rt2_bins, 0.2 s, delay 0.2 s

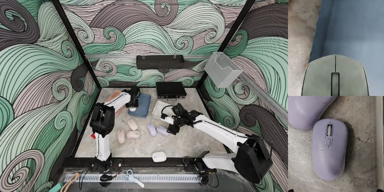R 226 -134 105, 14 32 -94, 89 -46 -3, 81. L 423 160 91, 29 3 -96, 4 -100 -2, 60. Camera -60 56 796, 65 0 -76, 0 -100 0

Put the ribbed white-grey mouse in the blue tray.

0 128 128 128 128 128 128 44 128 128 128 129 128 128 113
